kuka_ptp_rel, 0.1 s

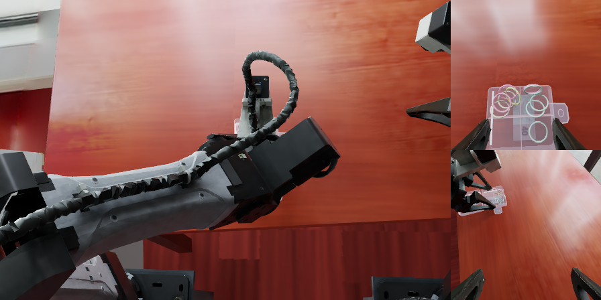R joints -17 90 60 -63 -49 -92, 279 -182 147, 20 73 -65, 96 -26 -1, 93. L joints -57 90 40 -23 -31 -52, 228 36 42, 58 6 -82, 1 -100 -7, 67. Camera 3 -15 724, 30 14 -94, 4 -99 -13

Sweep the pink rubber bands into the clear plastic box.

R: GRIP(93.2)
L: PTP_REL {A1 1.55, A2 -3.50, A3 -5.23, A4 3.74, A5 -0.04, A6 1.39}
L: GRIP(63.0)
